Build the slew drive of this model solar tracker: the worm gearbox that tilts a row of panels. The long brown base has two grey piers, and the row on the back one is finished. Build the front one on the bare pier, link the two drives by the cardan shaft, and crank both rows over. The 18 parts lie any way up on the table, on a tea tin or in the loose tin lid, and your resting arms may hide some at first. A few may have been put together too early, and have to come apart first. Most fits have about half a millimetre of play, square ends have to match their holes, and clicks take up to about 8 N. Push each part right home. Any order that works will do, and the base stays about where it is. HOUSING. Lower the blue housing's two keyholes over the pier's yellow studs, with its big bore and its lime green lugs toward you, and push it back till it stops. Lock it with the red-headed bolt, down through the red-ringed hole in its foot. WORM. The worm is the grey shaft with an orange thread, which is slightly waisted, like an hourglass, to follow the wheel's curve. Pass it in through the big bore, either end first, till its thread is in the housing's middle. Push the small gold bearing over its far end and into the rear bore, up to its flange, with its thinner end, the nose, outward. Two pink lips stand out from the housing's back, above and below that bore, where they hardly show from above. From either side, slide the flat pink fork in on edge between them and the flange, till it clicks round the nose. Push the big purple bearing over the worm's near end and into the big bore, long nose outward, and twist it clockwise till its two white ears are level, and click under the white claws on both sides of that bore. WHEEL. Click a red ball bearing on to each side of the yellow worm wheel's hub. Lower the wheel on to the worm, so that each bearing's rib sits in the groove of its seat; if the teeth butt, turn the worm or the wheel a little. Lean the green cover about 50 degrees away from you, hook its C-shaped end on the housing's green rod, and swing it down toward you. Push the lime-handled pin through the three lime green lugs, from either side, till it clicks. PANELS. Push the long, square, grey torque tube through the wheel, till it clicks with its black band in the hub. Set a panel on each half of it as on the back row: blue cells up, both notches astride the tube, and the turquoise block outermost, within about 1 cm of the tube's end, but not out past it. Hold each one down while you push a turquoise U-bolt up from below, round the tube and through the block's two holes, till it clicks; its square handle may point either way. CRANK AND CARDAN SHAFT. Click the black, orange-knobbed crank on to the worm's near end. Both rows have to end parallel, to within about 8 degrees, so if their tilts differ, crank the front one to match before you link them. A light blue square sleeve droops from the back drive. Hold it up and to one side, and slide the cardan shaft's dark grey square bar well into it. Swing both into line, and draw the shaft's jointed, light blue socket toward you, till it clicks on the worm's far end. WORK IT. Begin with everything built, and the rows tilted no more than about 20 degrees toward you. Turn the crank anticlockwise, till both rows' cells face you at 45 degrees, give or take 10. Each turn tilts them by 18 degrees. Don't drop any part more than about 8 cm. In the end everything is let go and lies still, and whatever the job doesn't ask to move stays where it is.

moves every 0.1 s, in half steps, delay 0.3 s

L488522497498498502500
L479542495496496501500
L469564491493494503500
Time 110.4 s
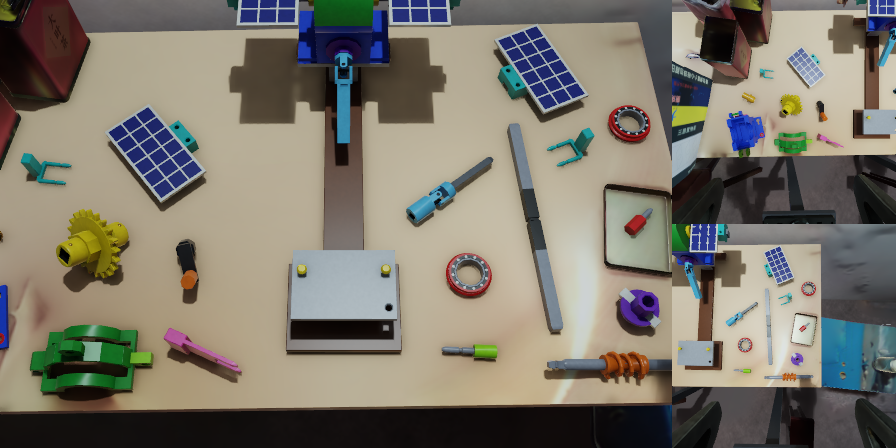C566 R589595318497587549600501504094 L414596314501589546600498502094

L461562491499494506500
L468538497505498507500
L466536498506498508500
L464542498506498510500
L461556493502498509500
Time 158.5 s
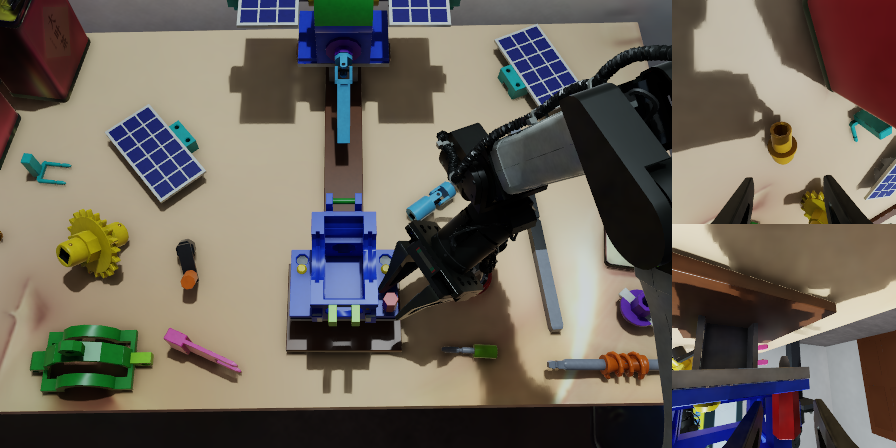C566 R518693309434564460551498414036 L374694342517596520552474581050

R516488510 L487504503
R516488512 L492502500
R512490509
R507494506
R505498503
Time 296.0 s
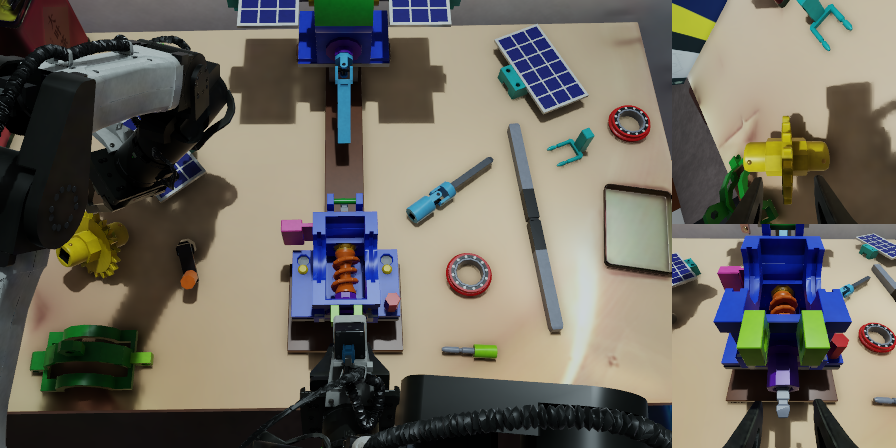C566 R505686295499549587600499502036 L426689342434573486552559562037

hold
hold
R499496496
R495490493
R494482492
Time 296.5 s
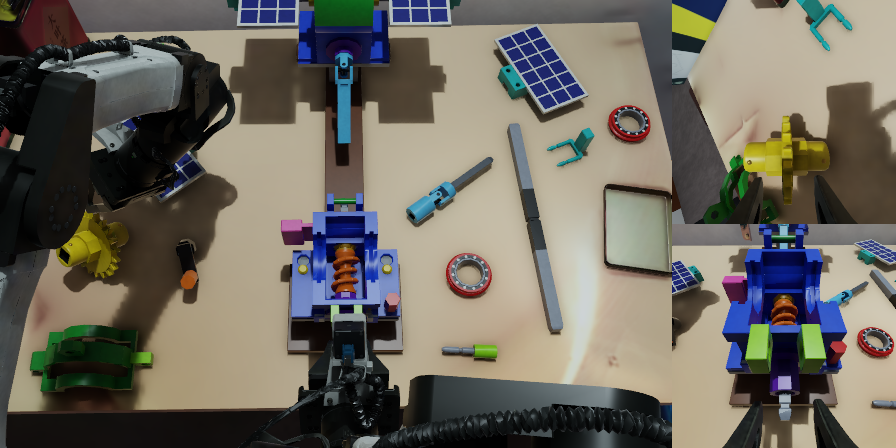C566 R505685296499548588600499502036 L426689342434573486552559562037

R491476494
R489472495
R491472496
R493472496
R494472499
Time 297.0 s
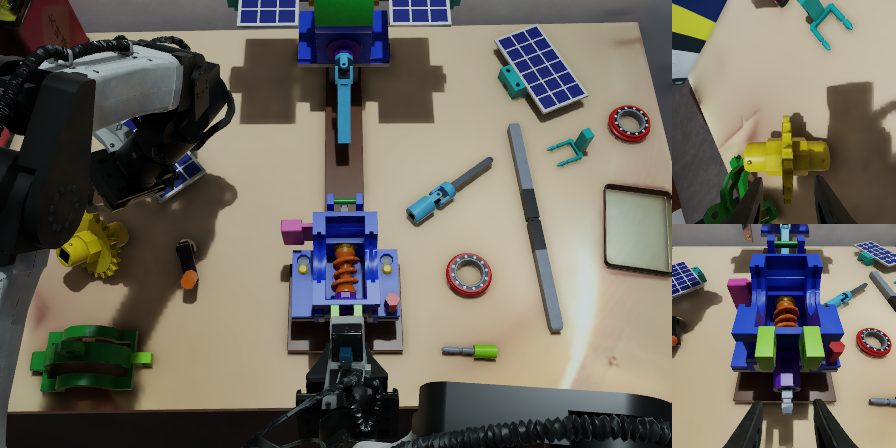C566 R504682294499548588600499502036 L426690342434573486552559562037

R494472499
R494474499
R492472498
R494472499
R492466498
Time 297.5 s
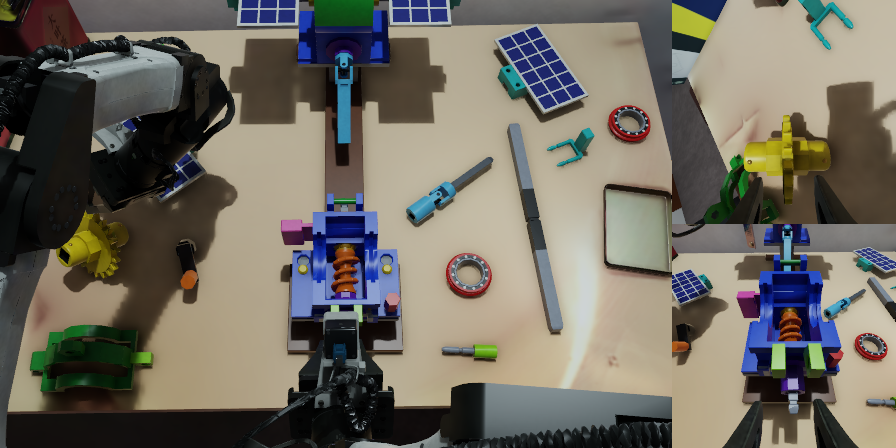C566 R503677294499548588600499502036 L426690342434573486552559562037

R492462498
R492450500
R494438501
R498420502
R502406502
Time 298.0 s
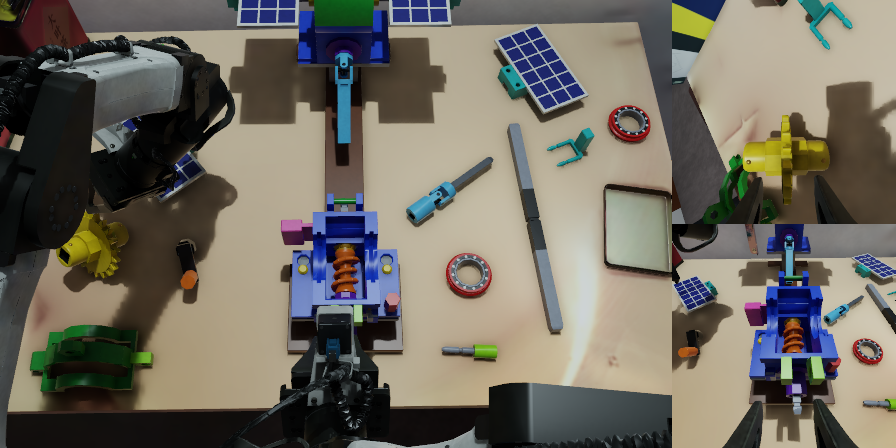C566 R501671293498548588600500502036 L426690342434574486552559562037

R520404519491502486500
R539408536481504475500
R556446550469506464500
R571486557459506456500
R572528551449500454500
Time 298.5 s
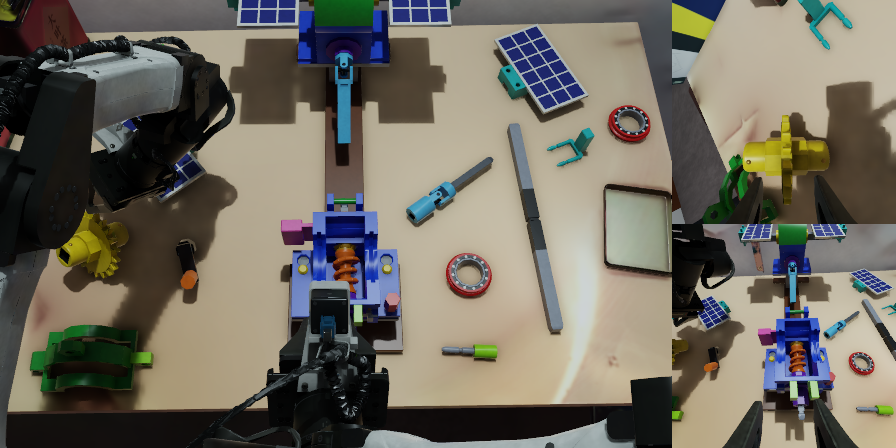C566 R500652294498548588600502502036 L426690342434574486552559562037

R568548542440496456500
R561554538438494465500
R553556537436494473500
R550564534435490479500
R548572531432490485500
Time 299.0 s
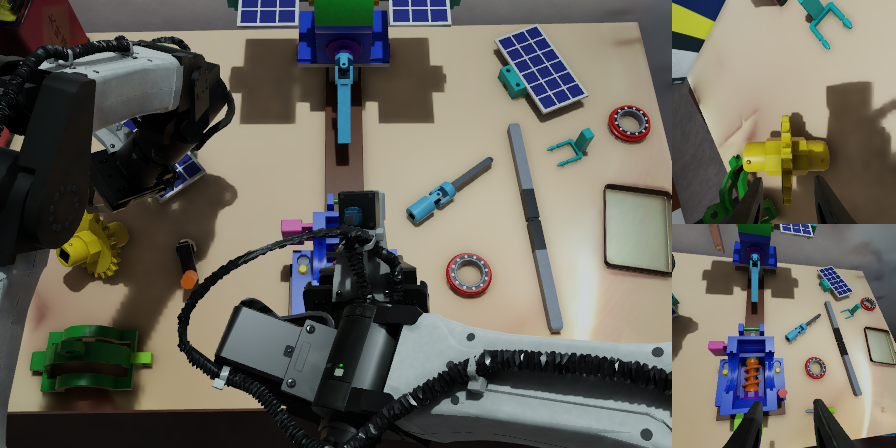C566 R514648307516563576598480495036 L426690342434574486552559562037

R527564514447488490500
R526572512446486494500
R528578512443486497500
R522570511451488501500
R529572517447488507500
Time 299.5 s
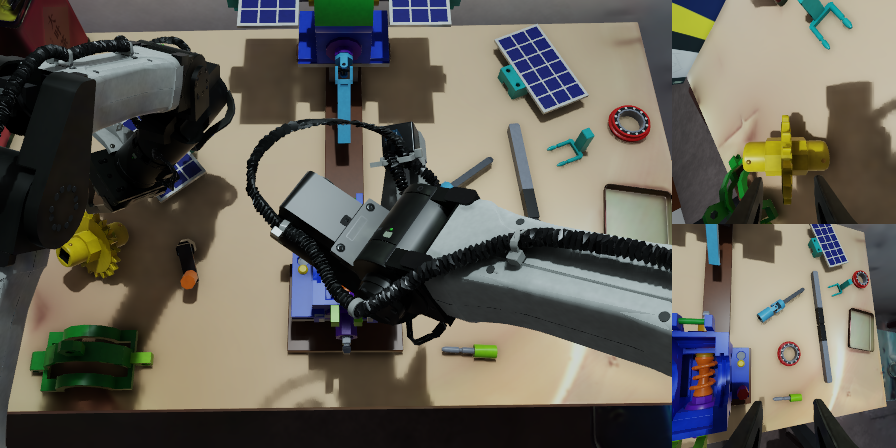C566 R526654316525580555595469501036 L426690342434574486552559562037

R527572514446486512500
R518564512454486512500
R523568515453486518500
R521570515451484526500
R511562513459486526500
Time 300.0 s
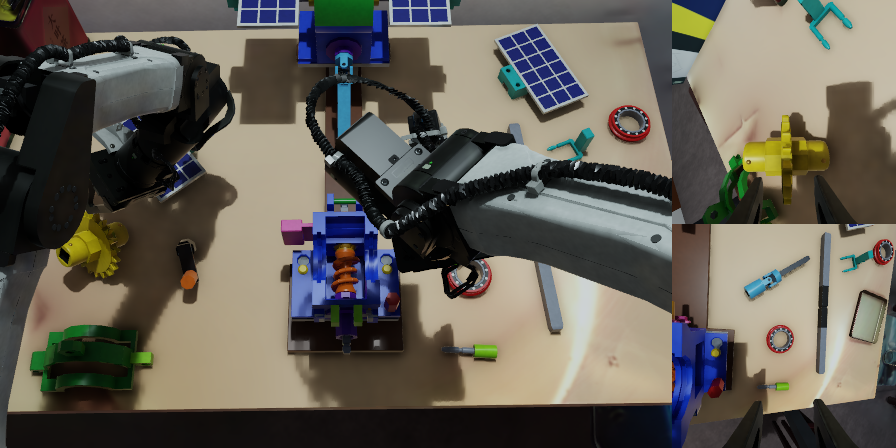C566 R535663321526590534595469510036 L426690342434574486552559562037

R517570516462488532500
R511576517464484539500
R504574517467484538500
R499586514476488534500
R482588508484488527500
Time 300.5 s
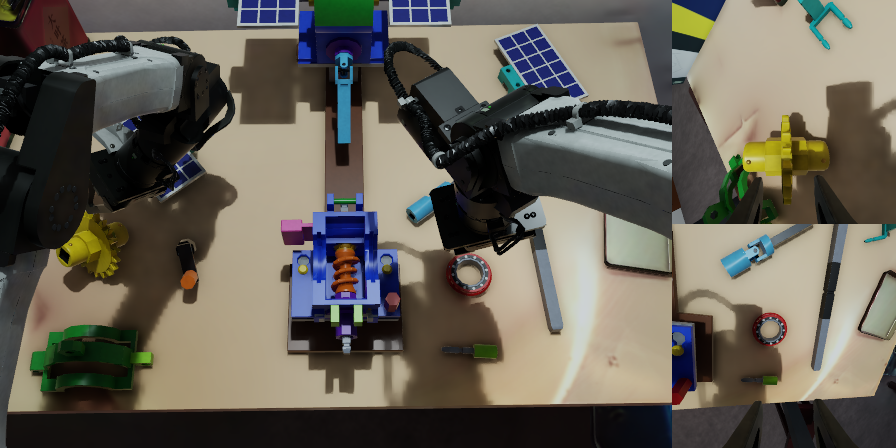C566 R545672324518597514596479518036 L426690342434574486552559562037

R474588506490488526500
R477582501491492523500
R484574496492494519500
R487566495492496517500
R488562491492498517500
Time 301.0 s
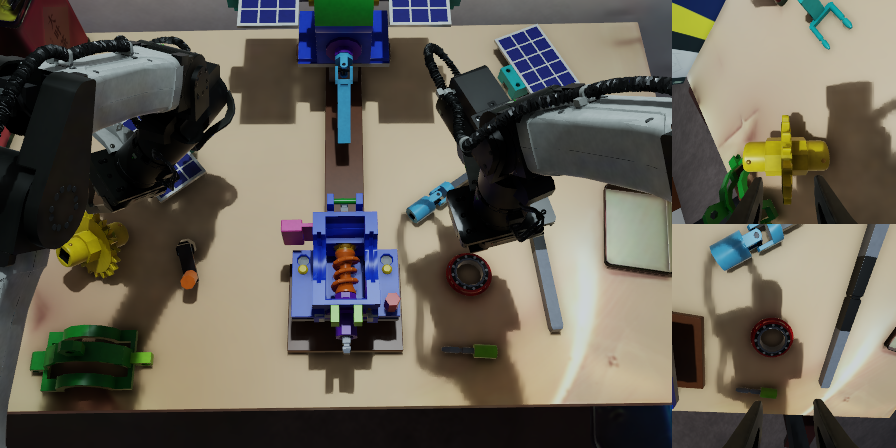C566 R548684327509599504597490524036 L426690342434574486552559562037

R488558489493498515500
R491554488491498514500
R491552488491498514500
R491552486491498514500
R491552486491498514500
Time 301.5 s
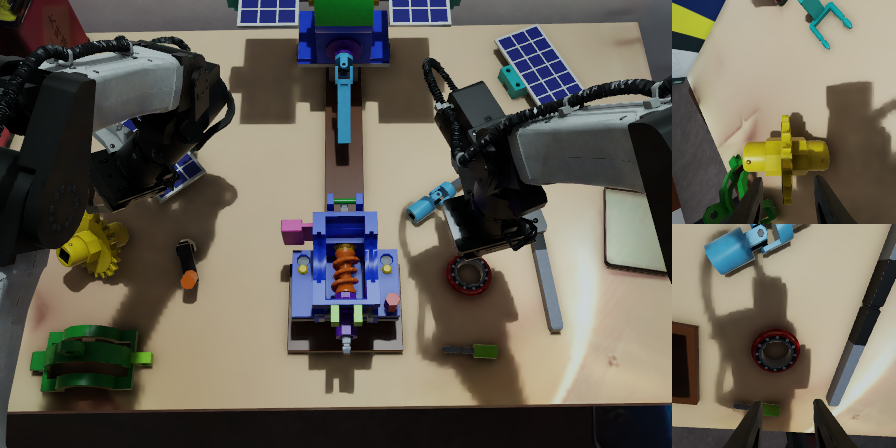C566 R547690328507600505597492525036 L426690342434574486552559562037

R493548484489498514500
R493542484489498512500
R493536484489498512500
R491534484491498512500
R491534484491498514500
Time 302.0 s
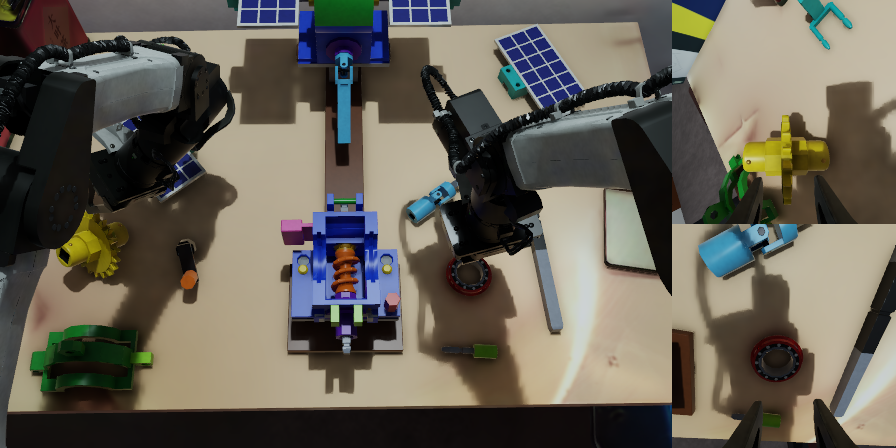C566 R547694328507600505597492525036 L426690342434574486552559562037

R491534484489498514500
R493528484489500512500
R492516488494500509500
R491506494498500508500
R494500499
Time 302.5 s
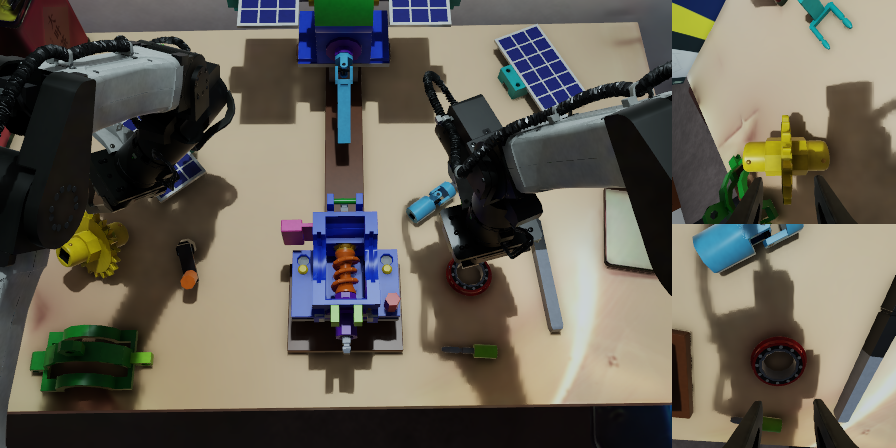C566 R547697327505600503597495525036 L426690342434574486552559562037

R496498501
hold
hold
hold
hold
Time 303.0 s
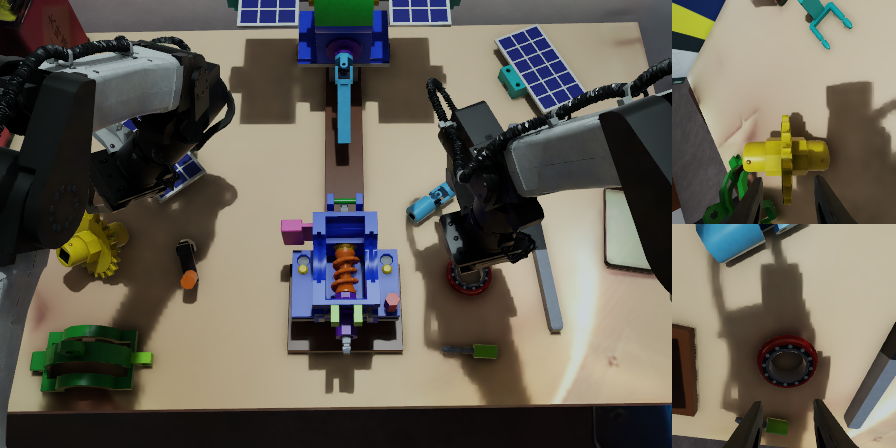C566 R546698326500600501597499526036 L426690342434574486552559562037

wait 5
L491512496500500502500
L479524493
L475528494
L476526499
L481524504501502504500
L483524504
L481524502
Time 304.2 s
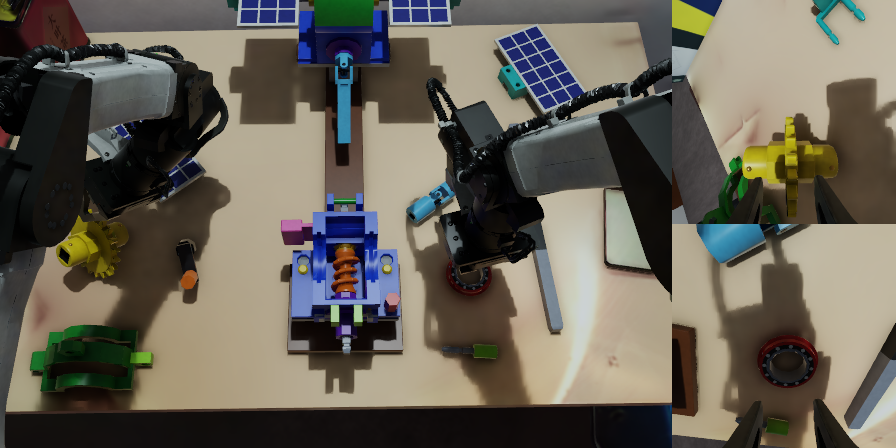C566 R546698326500600501597499526036 L424692340434574484551559562037

L477522501
L477518503
L478516505503502505500
L485512505503504505500
L487512505503504505500
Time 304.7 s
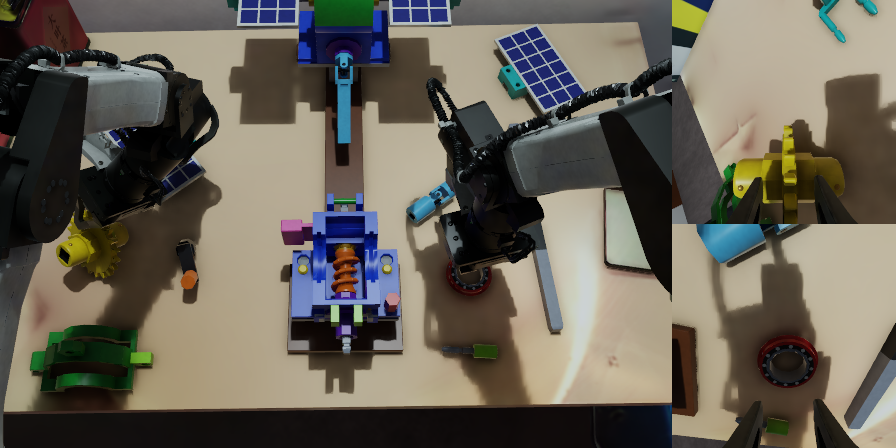C566 R546698326500600501597499526036 L421697340434574484551559562037

L485512505501504504500
L485512505503504505500
L485510505501502506500
L489508504501504506500
L492502506501504506500
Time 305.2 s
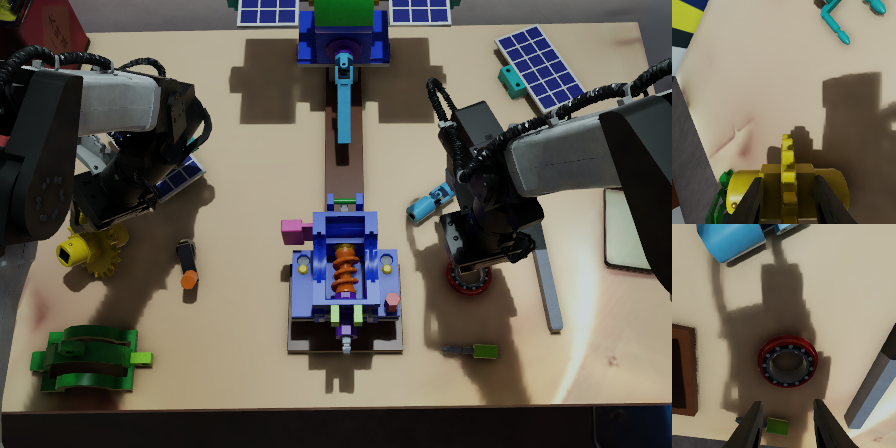C566 R546698326500600501597499526036 L419699340435574484552558562037

L494500507
L494500507
L494500507
L497500505
L499500506
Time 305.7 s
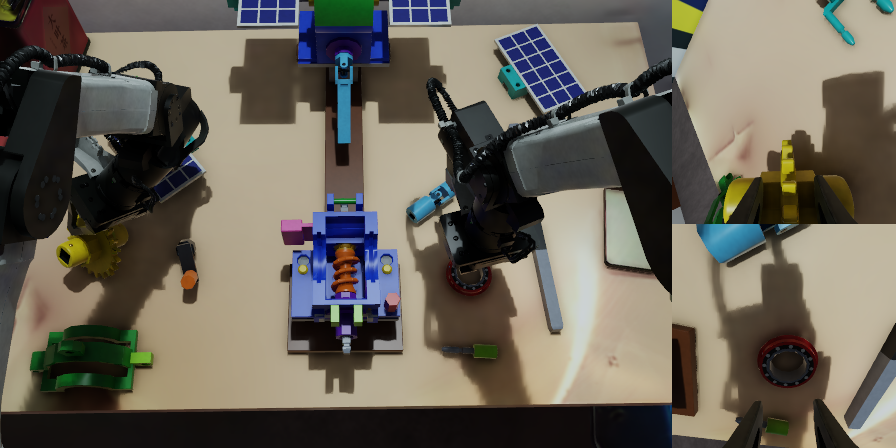C566 R546698326500600501597499526036 L418700339434574484551559562037

L501498506
L501498504
L501498504
L503498505
L503498505
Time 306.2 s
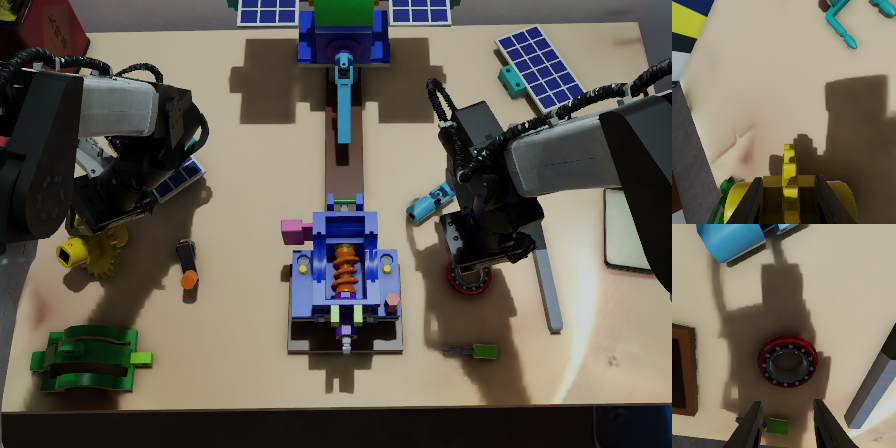C566 R546699326500600501597499526036 L417700339432572485551560561037

L503498505
L501498504
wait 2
L502500502502500498463
L502500502502500498463
L502500500500500498486
L500500500500500500492
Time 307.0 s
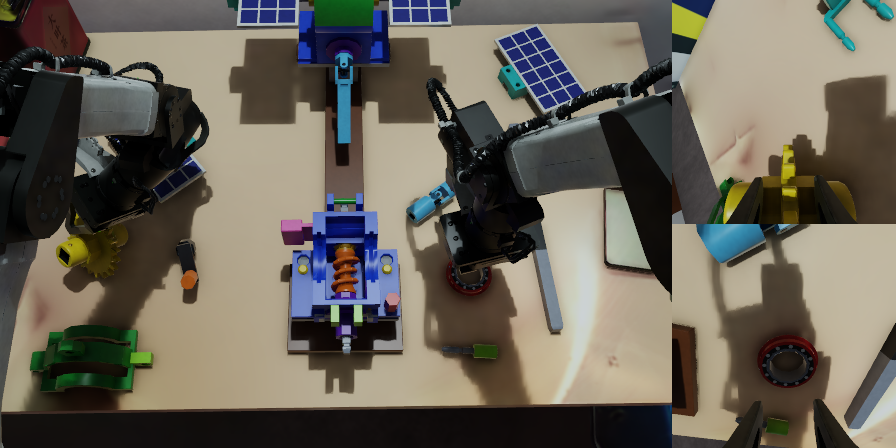C566 R546698326500600501597499526036 L417700340432572485551560562026

L500500500500498500491
L502500500500498500491
L502500500
L500500500
hold
L499500496
L501500496
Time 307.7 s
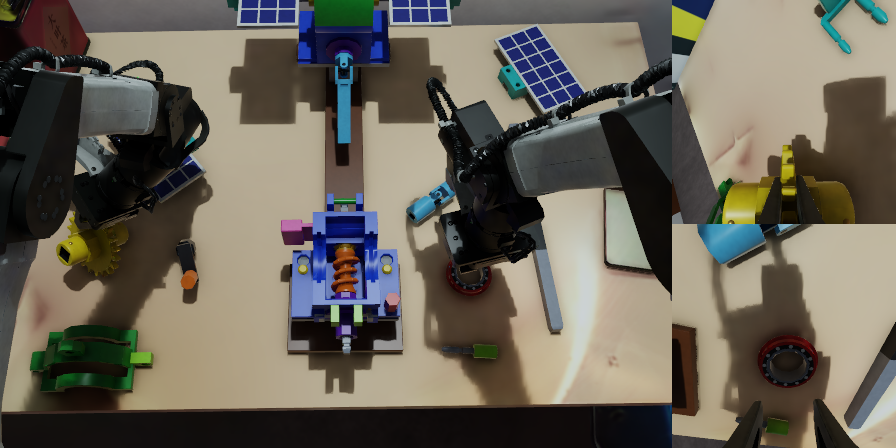C566 R546698326500600501597499526036 L417700340432572486551560562010

L499500496
L499500496
L499500494
L499500494
L499500496
L499500496
L499500496
L501500496
R502508500500498500540 L501500496
R502516500500498500540 L501500496
R502522500500498500534
R502528502502498500515
R502540502502498502507
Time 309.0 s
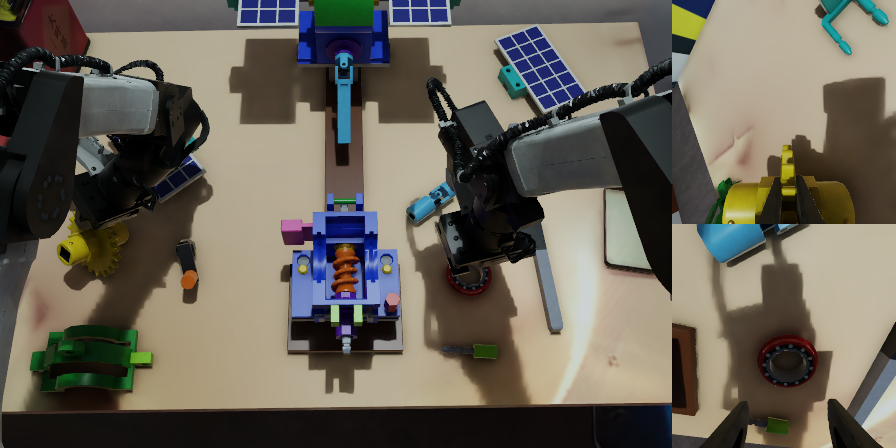C566 R546698326500600501597499526065 L417700340432572486551560562010

R501550504
R501558504
R502562500
R500558500
R500552502
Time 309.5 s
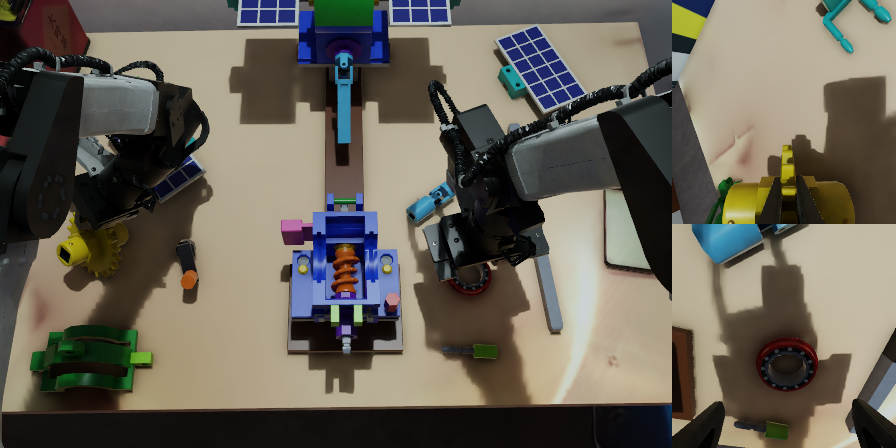C566 R546700326500600502597500525089 L417700340432572485550560562010

R500546502
R500544502
R500546502
R500548500
R500542502
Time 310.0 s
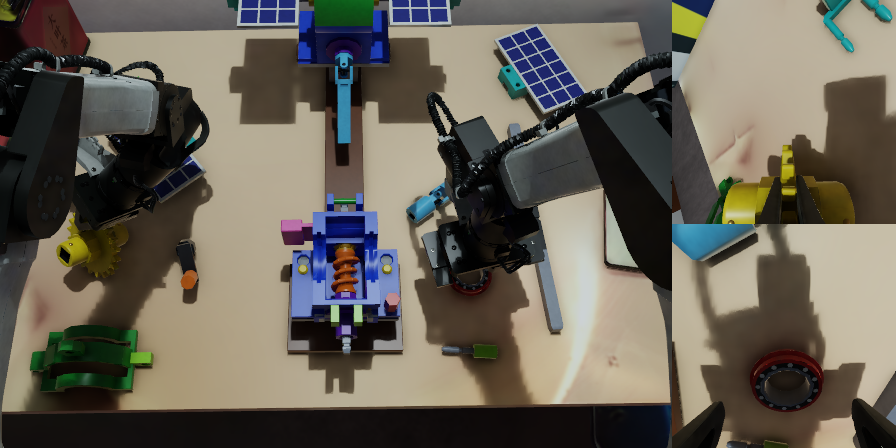C566 R546706326500600502597500525089 L417700340433572485550560562010

R500534502
R499530504
R500528502
R500528502
R500528500
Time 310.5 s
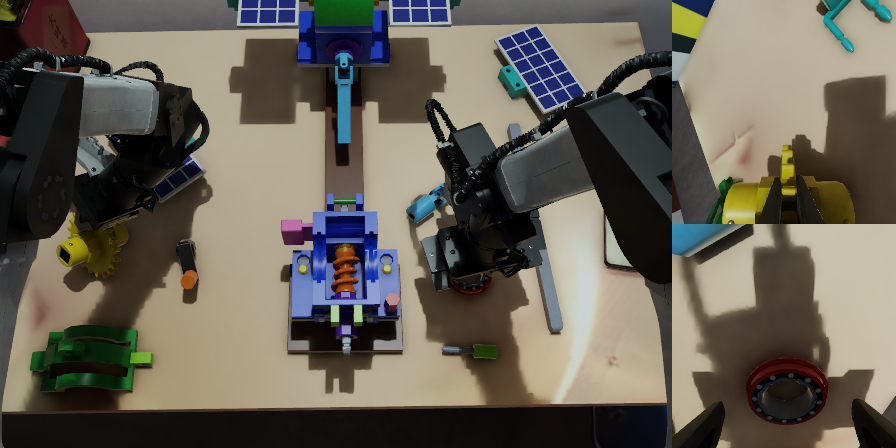C566 R546708326500600502597500525089 L417700340433572485550560562010

R500524500
R499512506
R498502510
R496498509
R496498507
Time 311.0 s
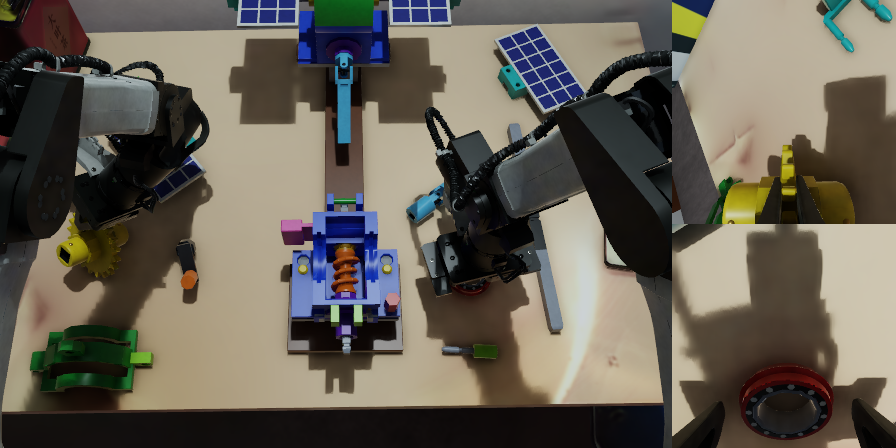C566 R547712325501600500597499526089 L417700340433572485550560562010

R497500503
hold
hold
R498500498500500500460
R500500498500500500460
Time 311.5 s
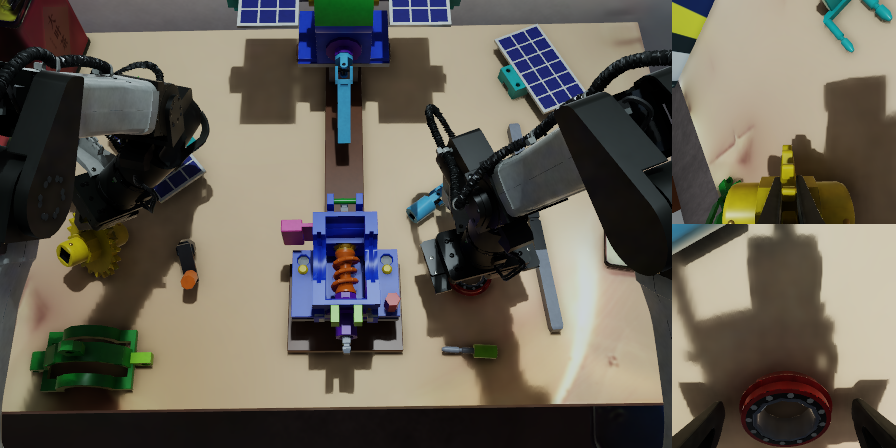C566 R547712326500600502597500526089 L417700340433572485550560562010

R500500498500500500460
R500500498500500500460
R500500498500500500460
R500500498500500500460
hold
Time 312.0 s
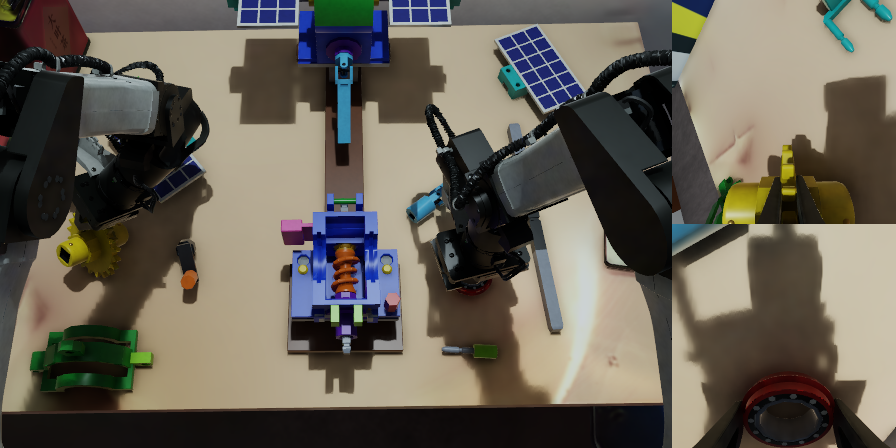C566 R546712326500600502597500526061 L417700340433572485550560562010

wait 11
R500486498 L500484500
R500474498 L500468500
R498450498 L502444500502500498491
R498428500 L504420501
R484400507499500504490 L527402498517504489491
R473384512498500510490 L549392493527506481491
R461384508495500515490 L562406487532508475491
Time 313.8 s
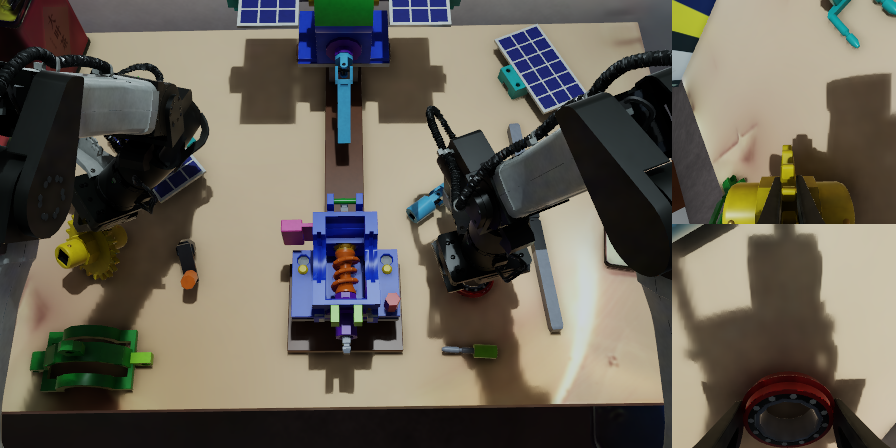C566 R547711325500600501597500526061 L417699339432572483550561561010

R456386506492500517490 L572432498537510472491
R452392503492500519490 L570456499538508470491
R448394496489500520490 L564466498538508470491
R440394493488500524490 L564466500540508468491
R435392489486498526490 L569460505542508467491
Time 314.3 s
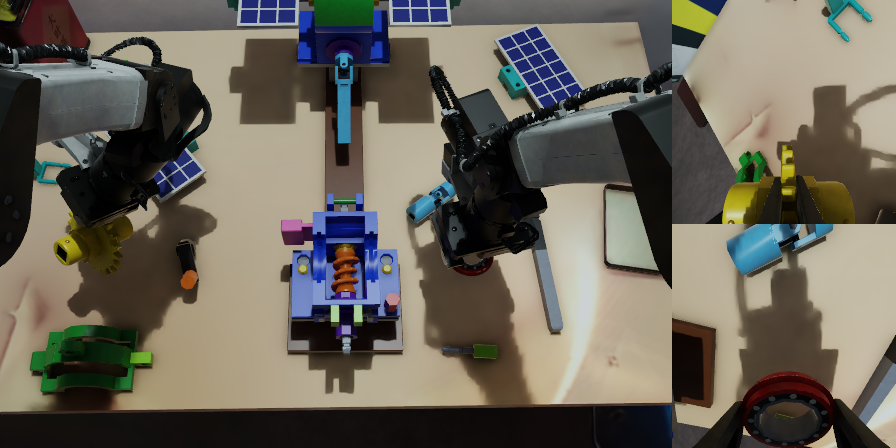C566 R543694327494600500596506526061 L425684334440579493558550564010

R427392488485500529490 L574458509544510467491
R422392484484500533490 L576458509544510467491
R420396480484500533490 L572462508544508467491
R417396477481500537490 L574460507545508465491
R415396479481500539490 L577458505548508462491
